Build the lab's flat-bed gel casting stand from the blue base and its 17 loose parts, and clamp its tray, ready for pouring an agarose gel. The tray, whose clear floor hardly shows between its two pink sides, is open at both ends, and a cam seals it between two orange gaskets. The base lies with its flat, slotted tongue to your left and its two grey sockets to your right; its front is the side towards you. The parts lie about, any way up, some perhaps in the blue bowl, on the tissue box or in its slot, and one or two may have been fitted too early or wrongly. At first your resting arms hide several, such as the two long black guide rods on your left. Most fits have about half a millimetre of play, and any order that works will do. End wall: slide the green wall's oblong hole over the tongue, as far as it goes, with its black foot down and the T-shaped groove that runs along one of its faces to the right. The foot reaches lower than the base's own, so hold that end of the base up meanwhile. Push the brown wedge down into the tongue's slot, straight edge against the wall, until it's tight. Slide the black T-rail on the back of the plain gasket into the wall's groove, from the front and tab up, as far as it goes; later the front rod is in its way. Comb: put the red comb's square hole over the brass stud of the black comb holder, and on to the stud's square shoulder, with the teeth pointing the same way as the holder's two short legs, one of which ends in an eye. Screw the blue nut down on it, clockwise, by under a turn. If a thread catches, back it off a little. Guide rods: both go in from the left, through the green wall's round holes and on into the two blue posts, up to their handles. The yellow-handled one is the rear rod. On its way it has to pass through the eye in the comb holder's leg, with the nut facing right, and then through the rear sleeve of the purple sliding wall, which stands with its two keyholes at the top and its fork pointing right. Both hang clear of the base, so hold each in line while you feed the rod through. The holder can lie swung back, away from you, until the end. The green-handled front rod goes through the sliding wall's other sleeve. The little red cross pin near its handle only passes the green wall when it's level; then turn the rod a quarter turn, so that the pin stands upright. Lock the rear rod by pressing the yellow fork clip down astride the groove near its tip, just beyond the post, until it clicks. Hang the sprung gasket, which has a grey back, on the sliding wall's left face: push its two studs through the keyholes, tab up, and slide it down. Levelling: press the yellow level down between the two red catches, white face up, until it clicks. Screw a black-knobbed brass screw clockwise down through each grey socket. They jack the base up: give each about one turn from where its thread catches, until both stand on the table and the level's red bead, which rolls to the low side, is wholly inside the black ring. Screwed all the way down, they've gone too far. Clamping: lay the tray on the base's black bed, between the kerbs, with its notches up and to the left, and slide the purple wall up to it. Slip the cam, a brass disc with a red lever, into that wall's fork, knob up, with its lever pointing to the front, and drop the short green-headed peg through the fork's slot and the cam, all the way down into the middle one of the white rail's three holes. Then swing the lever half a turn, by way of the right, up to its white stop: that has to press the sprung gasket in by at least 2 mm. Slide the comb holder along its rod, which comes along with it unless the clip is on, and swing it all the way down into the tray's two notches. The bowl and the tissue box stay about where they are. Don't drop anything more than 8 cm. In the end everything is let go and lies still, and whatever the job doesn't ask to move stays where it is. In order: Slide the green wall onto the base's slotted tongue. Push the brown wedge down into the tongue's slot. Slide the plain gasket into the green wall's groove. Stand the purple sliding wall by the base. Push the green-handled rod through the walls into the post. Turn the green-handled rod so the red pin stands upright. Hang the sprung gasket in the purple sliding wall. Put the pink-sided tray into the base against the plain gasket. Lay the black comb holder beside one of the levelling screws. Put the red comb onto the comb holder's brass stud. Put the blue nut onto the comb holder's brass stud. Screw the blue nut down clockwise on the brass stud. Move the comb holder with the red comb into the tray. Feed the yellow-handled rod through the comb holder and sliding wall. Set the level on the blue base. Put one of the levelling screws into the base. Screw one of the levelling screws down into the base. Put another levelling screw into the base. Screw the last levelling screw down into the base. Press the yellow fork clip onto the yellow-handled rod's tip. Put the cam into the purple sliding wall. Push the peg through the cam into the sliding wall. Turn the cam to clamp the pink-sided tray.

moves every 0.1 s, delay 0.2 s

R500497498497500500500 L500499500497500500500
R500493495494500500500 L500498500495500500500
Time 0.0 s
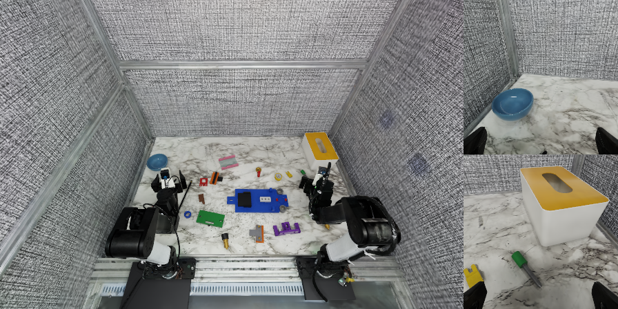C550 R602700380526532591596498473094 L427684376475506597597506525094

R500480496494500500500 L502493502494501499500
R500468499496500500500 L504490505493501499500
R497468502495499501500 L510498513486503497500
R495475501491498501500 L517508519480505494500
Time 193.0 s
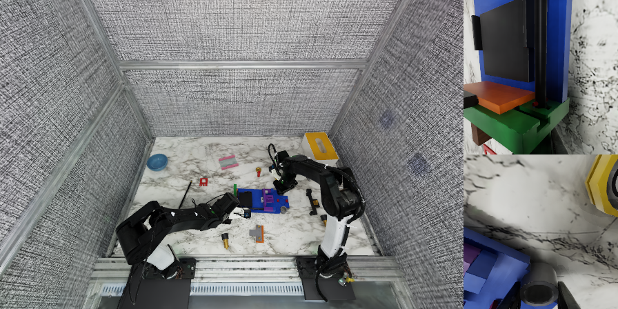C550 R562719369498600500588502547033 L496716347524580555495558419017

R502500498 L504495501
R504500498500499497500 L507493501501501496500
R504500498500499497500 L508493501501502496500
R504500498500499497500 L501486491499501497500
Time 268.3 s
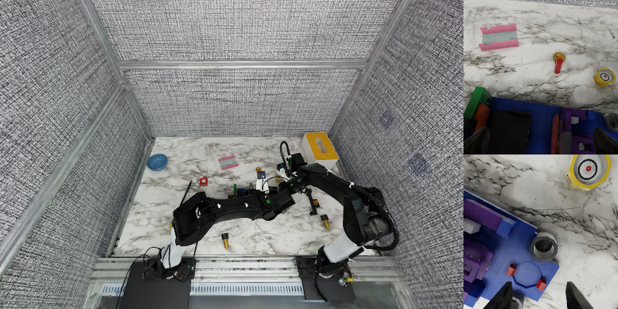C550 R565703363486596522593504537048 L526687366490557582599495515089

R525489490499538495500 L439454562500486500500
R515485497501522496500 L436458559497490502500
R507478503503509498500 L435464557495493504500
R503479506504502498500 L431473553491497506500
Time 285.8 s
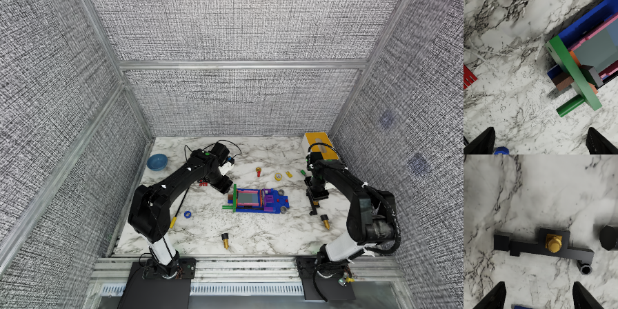C550 R597706357522597506508504400060 L483691359512598515588497453079

R511512489495504496500 L476508508510458499500
R509508491496503496500 L489498509510476498500
R509508490495502496500 L499489509509489497500
R509508490495502496500 L505485512508496496500
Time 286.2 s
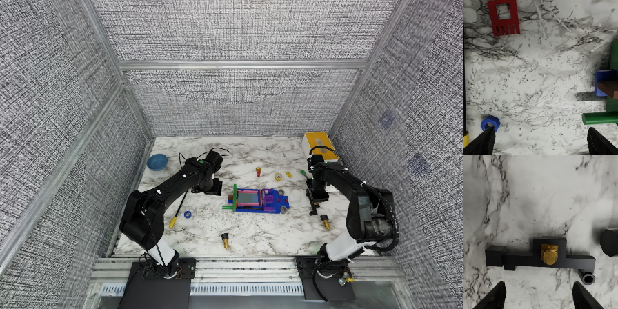C550 R599708357522597506505505400060 L471697356497598518600504496079

R509508490495502496500 L507487512507498496500
R508507490495502497500 L507489511507499496500
R506504493497501498500 L508489511506499497500
R503502495 L508489511506500497500
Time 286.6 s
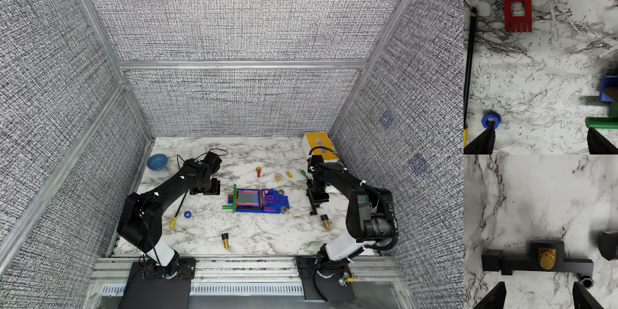C550 R600709355524597503503502400060 L471696357497598520600503499079

R501501497 L508490511506500497500
L508490511506500497500
L507490510506500497500
L504492507504500498500
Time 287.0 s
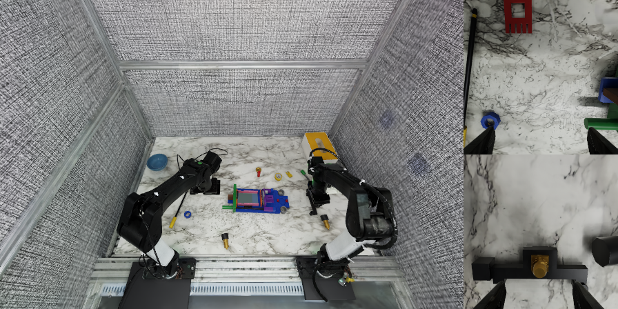C550 R601710354526597502503501400060 L471695358498598521600502500079

L502496504
hold
hold
hold
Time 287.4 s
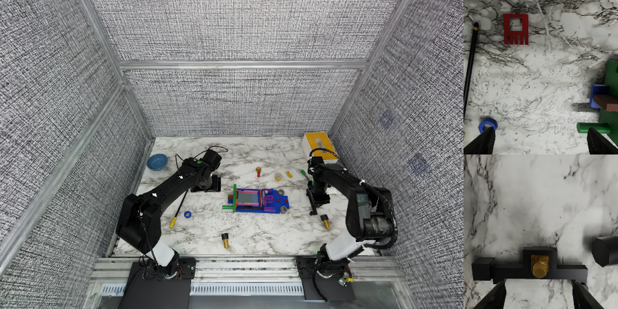C550 R601710354526597501503501400060 L472693360500597525600500500079

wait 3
R503511504501500499500
R507522508502500499500
R509529507
R509529506
R505519505502499499500
